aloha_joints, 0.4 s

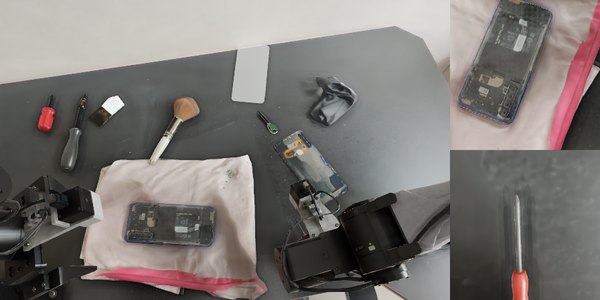R joints 96 93 52 -48 11 82, -1 -140 26, 18 3 -98, 24 -97 1, 9. L joints -69 38 43 -59 8 11, 53 214 162, 8 -58 -81, -99 -14 1, 92. Camera -80 32 667, 42 -7 -91, -16 -99 0
[-1.200, 0.664, 0.744, -1.026, 0.148, 0.191, 1.00, 1.670, 1.617, 0.908, -0.841, 0.192, 1.428, 0.09]

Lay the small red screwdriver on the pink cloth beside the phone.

[-1.200, 0.664, 0.744, -1.026, 0.148, 0.191, 1.00, 1.479, 1.667, 1.294, -1.070, 0.163, 0.907, 0.00]
